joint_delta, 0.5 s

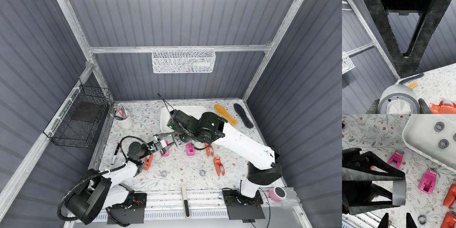R joints 67 103 125 -85 18 34, 202 30 323, 43 28 -86, 48 -88 -4, 19. L joints -30 69 19 70 40 21, 228 53 278, 32 -92 23, -76 -39 -52, 43. Camera -121 66 886, 63 0 -77, -2 -100 -1

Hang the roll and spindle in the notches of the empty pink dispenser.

R499517510500516502501 L500500500500500500497
